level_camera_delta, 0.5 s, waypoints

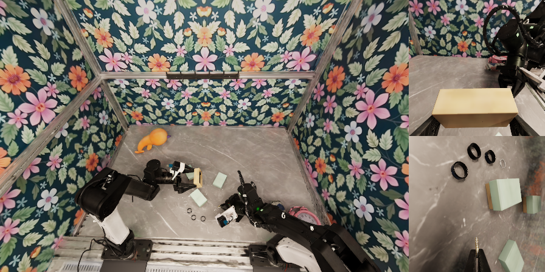R 64 807 279, -67 67 30, -34 -65 68, 2. L -66 699 369, 100 5 1, 1 -2 -100, 76. Camera 853, -2 74 67, 100 3 0

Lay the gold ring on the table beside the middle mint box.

R502518502505501498498 L500500500500500500498
